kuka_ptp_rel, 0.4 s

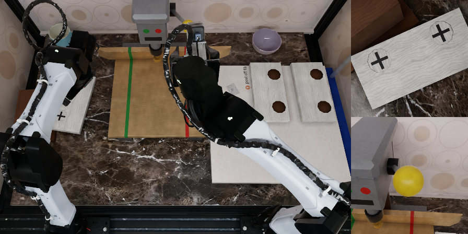R joints 48 92 96 -25 40 13, 393 -46 401, 96 7 -27, 8 -100 1, 63. L joints -8 112 104 -73 -30 -64, 414 328 189, 21 48 -85, 86 -51 -7, 91. Camera -6 -15 942, 39 1 -92, 0 -100 -1

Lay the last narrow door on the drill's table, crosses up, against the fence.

R: PTP_REL {A1 -0.08, A2 -0.02, A3 -0.18, A4 0.21, A5 -0.07, A6 -0.04}
R: GRIP(61.5)
L: PTP_REL {A1 3.25, A2 0.42, A3 -1.58, A4 6.47, A5 8.95, A6 21.77}
L: GRIP(92.2)
